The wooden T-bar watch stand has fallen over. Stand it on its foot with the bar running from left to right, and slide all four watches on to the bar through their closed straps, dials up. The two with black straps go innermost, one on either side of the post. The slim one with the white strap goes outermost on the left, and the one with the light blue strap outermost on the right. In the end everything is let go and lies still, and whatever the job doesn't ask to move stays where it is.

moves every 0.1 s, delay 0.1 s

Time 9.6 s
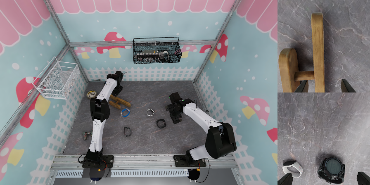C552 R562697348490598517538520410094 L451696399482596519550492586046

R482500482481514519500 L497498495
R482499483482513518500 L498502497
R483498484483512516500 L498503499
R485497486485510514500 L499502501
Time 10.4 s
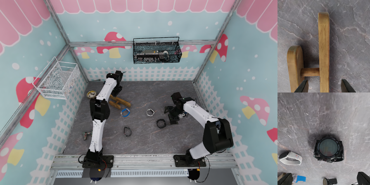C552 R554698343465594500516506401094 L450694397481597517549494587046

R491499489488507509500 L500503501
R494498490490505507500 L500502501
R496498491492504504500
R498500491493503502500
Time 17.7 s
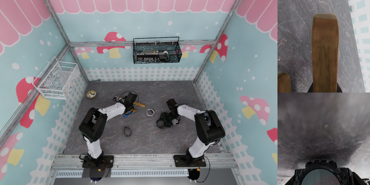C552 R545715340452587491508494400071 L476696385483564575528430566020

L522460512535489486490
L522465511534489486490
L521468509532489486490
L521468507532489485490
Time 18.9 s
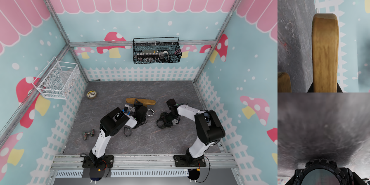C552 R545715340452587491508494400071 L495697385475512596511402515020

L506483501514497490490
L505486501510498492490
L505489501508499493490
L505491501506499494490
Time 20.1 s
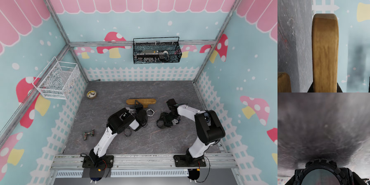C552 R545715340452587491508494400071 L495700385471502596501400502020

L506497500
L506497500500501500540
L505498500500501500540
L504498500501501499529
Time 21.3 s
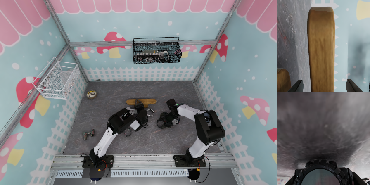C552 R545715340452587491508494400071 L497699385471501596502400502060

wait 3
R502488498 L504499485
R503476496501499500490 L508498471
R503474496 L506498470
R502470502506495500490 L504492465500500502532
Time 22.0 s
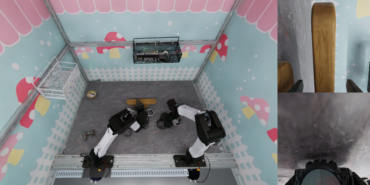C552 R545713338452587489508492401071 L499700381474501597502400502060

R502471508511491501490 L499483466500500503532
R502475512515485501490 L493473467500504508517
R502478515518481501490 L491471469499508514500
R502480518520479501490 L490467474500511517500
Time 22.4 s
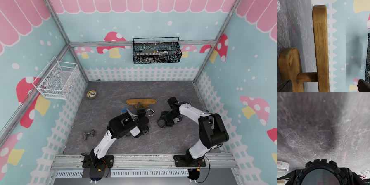C552 R546707339452587491516499401071 L501698371479501598507400503092

R502481519522478501490 L490465480500514519500
R502481520523477501490 L491468483500516520500
R502481521524477501490 L493471485500518521500
R502480523525476501490 L493477487499519522500
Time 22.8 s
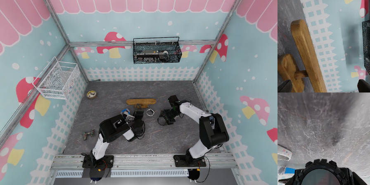C552 R546705342452588494536513408071 L497690364492500600523403502092

R502480523525476502490 L493482489499519524500
R501480524525476502490 L491487490498519525500
R501480524525476502490 L492492491498520526500
R499481525526476502490 L492496491498520526500
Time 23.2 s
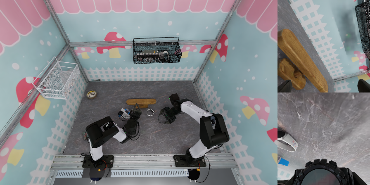C552 R547703345451587498554528421071 L493683360509501600541409497092

R499482525526476503490 L492500492497520526500
R498482526526476503490 L493504492497521527500
R497482526526475504490 L492506492497521527500
R496482527526475504490 L492510492497522527500
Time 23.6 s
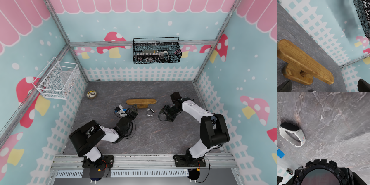C552 R548701349450587503569542440071 L489680360525506597557418490092

R496484527526475504490 L492513492496522527500
R496485526525475504490 L492516491496522527500
R496486526525475504490 L492518490496523527500
R495485527526475504490 L492520490496523526500
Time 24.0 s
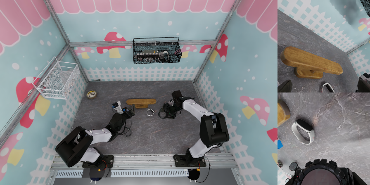C552 R548699354447584507578552465071 L484680360539515591571432481092

R495485527526475505490 L492521490496523526500
R495486527526475505490 L493519491497524525500
R495486527526474505490 L493514492498524524500
R495486526526474505490 L493510493499524523500
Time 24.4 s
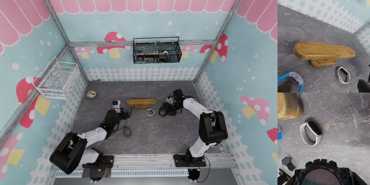C552 R548699358443582509581558492071 L479686360549531581580448471092

R494486526526474505490 L493509493500524523500
R495486525527475505490 L492511492500524523500
R495486525527475505490 L490512492500524523500
R495487525526475505490 L489515491499524523500
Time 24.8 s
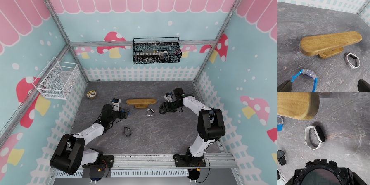C552 R548699363439578510578559521071 L475689360556544570582464457092

R495487526526474505490 L489518491498524523500
R495487524526474505490 L489520490497523523500
R495488522525474505490 L488520489497523522500
R495489520525474505490 L487519488497523522500
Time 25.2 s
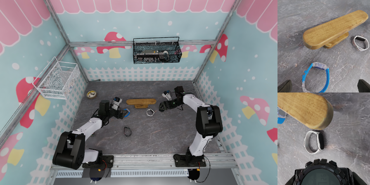C552 R548699368435575510569554548071 L471692361558557558579480441092

R495490519524475505490 L486518487497523522500
R496491518524475505490 L486517486497523522500
R496491518523475506490 L486517485497523522500
R496491518523475506490 L489513486498517516500
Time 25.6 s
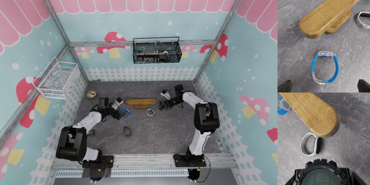C552 R548699373431572508554544572071 L467696360555570545568493427092

R496492517523475506490 L492510488498511510500
R496493515523475506490 L494506490499506506500
R496493515523475506490 L496503494499503504500
R496493515521476506490 L496501497500502503500
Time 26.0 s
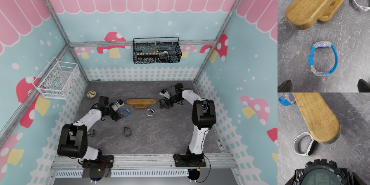C552 R548700378428569505535530589071 L465699357553576538560498420092

R496493513519478506490 L497500498
R496493510516481505490 L497499499
R496493508515483505490 L498499500
R497494507514484505490
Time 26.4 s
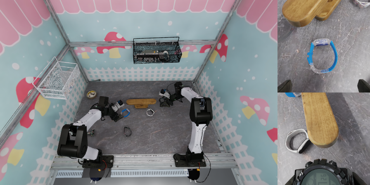C552 R548701382426568502516514598071 L464699357552577537559499419092

R497494508514484506490
R497494507510488506490
R497493504507492506490
R497492502504496505490
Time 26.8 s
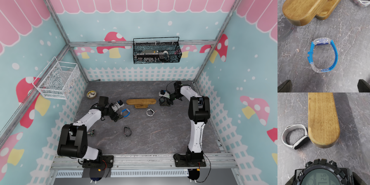C552 R548702384426567499502504600071 L464700356552577537559499419092

R497491501502498505490
R497491502502499505490
R497491502501499505490
R497491502501499505490
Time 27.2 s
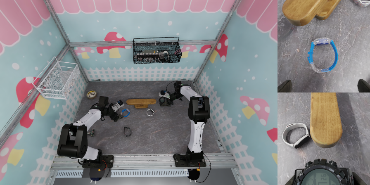C552 R548702384425567499500502600071 L464700356552577537559499419092

R497492503501499504490
R498495502501500503490
R498498500
hold
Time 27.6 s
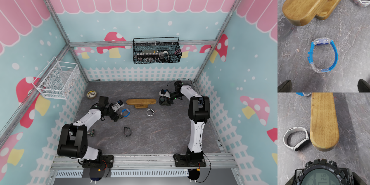C552 R547700385423564499499501600071 L464700356552577537559499419092

hold
hold
hold
R500502499
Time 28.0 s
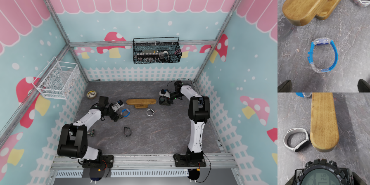C552 R547699385422563499499500600071 L464700356552577537559499419092

hold
hold
hold
hold
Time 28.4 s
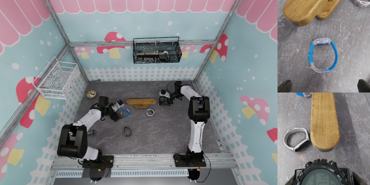C552 R547700385422563499499501600071 L464699356552577537559499419092

hold
R514497496503504500490 L504504502500497499500
R528493492507507500490 L507509505500495499500
R541487489511511500490 L510514506500493499500
R532479499514508500490 L508516502498494500500
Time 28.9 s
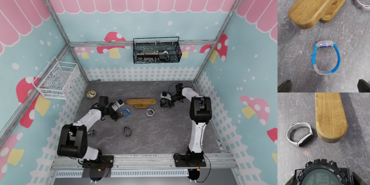C552 R552703381423563501504503600071 L465699358551576540561501421092

R530476502517508500490 L508523502497496500500
R529479501517507500490 L508528505497497500500
R535483494517509501490 L511535505496497500500
R528483499514507501490 L509531501496498501500
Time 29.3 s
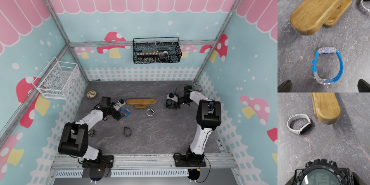C552 R563700378423562516515493599071 L467701361551575543564501423092

R530480500516507500490 L509527502497498501500
R531480500518506500490 L508526504
R536480493518508500490 L510531505497499501500
R529482498516506500490 L507528501496499501500
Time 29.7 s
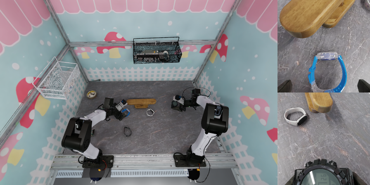C552 R574698375425560529525485595071 L470707363550575543564501423092

R528481498516506499490 L506524500497499501500
R529481497517505499490 L505519499
R536481492518507499490 L506520499
R530482497515506499490 L504521496496500501500
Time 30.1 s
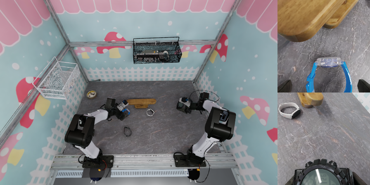C552 R584695372428555543535475590071 L472710365550575544565501424092

R528481497516505498490 L502519495496500501500
R529481496516505498490 L501516494496500501500
R536481491517508499490 L501514494496500501500
R529483494515506498490 L501515493496500501500
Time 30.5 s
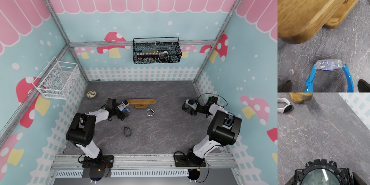C552 R595693370433550555544466583071 L473711366550575543565501424092

R513485499512502498490 L501515493496500501500
R501487504509498497490 L500513493496500501500
R498489504507497498490 L500509494497500501484
R498490503506498498490 L500505497499500501484
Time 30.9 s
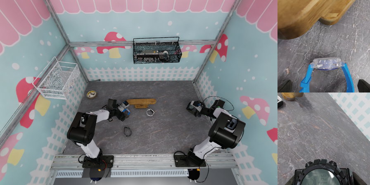C552 R601691368436545562549461578071 L473714365550576541565499424089

R498490503505498498490 L500502498499500501490
R498492502504498498490 L499502499
R499494502503499498490
R500497501
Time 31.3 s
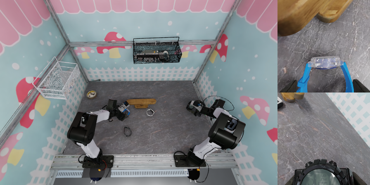C552 R601689369436544563547457577071 L473715364549577541565499424076

R501498501 L499500500500500500481
L500500500500500500481
L500500500500500500489
L500500500500500500492
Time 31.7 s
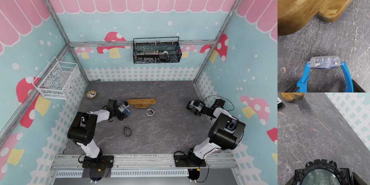C552 R601688369436543563546456577071 L473715364549577541565499424065

L500500500500500500492
L500500500500500500492
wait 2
L499488496
L498476492
L510471486500499500490
L523468484
L536475484502498499490
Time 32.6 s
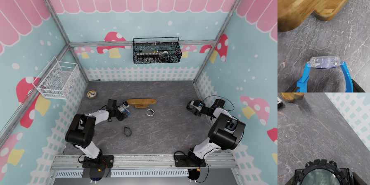C552 R601688369436543563546456577071 L474711361549578540565499424065

L540484484501496499490
L538490487501494499490
L524491494502493499490
L524489497503493498490
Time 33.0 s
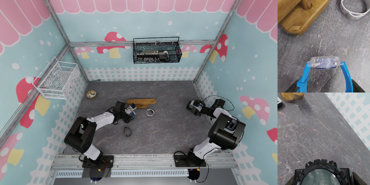C552 R601688369436543563546456577071 L488709354549579537563498422065

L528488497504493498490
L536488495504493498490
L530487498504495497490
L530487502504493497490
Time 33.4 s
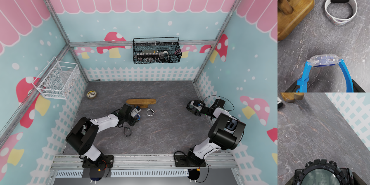C552 R601688369436543563546456577071 L497709349547580538565498424063

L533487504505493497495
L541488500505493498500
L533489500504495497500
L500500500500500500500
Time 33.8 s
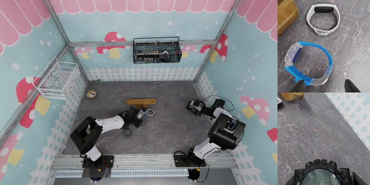C552 R601688369436543563546456577071 L508709346546580539566499425056

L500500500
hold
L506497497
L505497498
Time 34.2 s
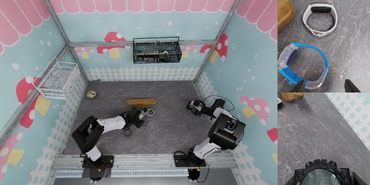C552 R601688369436543563546456577071 L508709345545580540567499426056

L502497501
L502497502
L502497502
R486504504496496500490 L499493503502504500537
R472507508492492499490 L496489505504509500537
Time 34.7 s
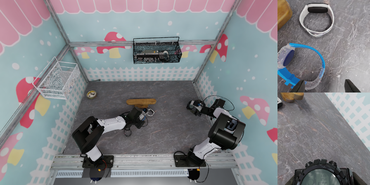C552 R601688369436544563546456577071 L508709345545580539566499425064

R460510512489489499490 L493485507505512501520
R470513508489493500490 L495485506505511500500
R473519506487494501490 L496481506505512499500
R471521506485494501490 L497478505506514498500
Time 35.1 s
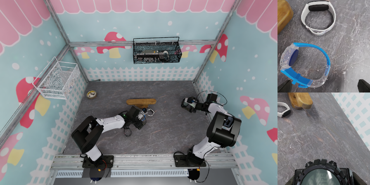C552 R589687373430548553536459584071 L506709346545581537561502421092

R464521510484492500490 L495475506507516498500
R471517506487493500490 L497478504506513498500
R472518505487494500490 L497478503506514498500
R472519506485493500490 L497479503506515499500
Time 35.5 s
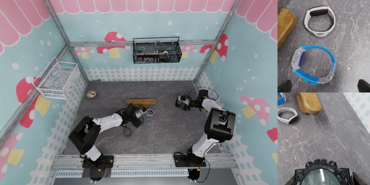C552 R578690376426554541527468591071 L504706348549580535552506415092

R464521509484491499490 L494477504506516499500
R471519505486493500490 L497479503505513498500
R471520502486493500490 L497478502505513498500
R471520503484493499490 L496479501505515498500
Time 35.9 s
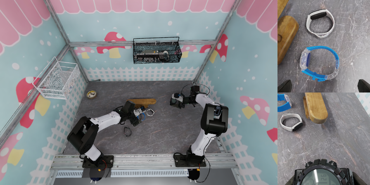C552 R568692380424558529518476596071 L502703350552579532542509410092

R467520507484492499490 L494478502506515499500
R470519502486493499490 L496479502506513498500
R476519498486494500490 L500482498504510498500
R482518498487495499490 L502486497503507497500
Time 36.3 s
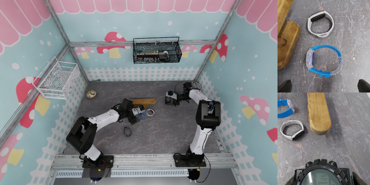C552 R558694383422561516509485598071 L500700351554579530533512406092

R484518500488496499490 L502487497502505497500
R484518498489496499490 L501487499502504497500
R485517495489496500490 L501487499502503497500
R489516496490497500490 L501488500502502497500
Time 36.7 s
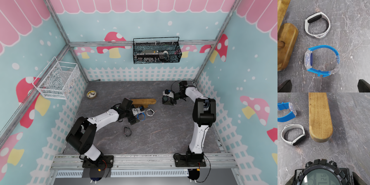C552 R553696385422562509504491599071 L500700350555579528529513405092

R491516497491497500490 L502491500501501498500
R491515497492497499490 L501497500
R490515497492497499490
R491515496492497499490 L500502500
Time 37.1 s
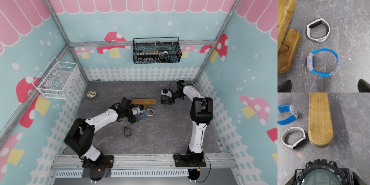C552 R550696386422563505502494600071 L501696351558577528528514405092

R494515495493498500490 L499502500
R497516495493499500490 L499502500
R499515494494499500490
R499515495494500500490
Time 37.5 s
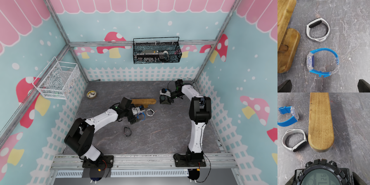C552 R548696386423563502500496600071 L501697350558577528528514405092

R499514495495500500490
R499514496495499500490
R499513496496499500490
R499510496497499500490
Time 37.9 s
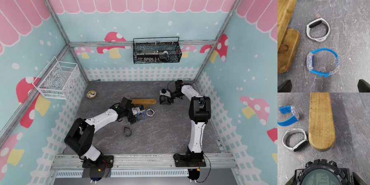C552 R548699386423563501500499600071 L500697350558577528528514405092

R499503498
hold
hold
hold
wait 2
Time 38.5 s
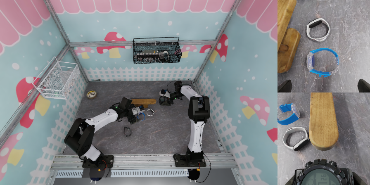C552 R548700385423563499500501600071 L500697350558577528528514405092

L500510503501499499500
L501519506501498498500
L507530509501498498500
L513537510
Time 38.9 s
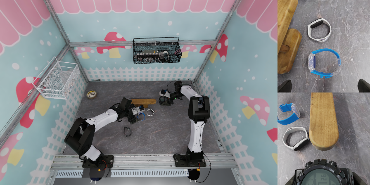C552 R548700385423563499499501600071 L501699351558576529529514405092

L518536512
L521532513
L520524510502498498500
L517517509503498498500
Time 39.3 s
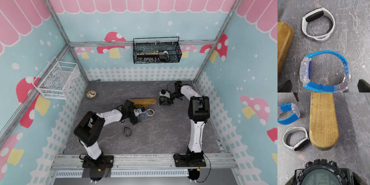C552 R548700385423563499499501600071 L504711354557577528530512405092

L511506508503498498500
L508500507503498498500
L505499505
L505500504
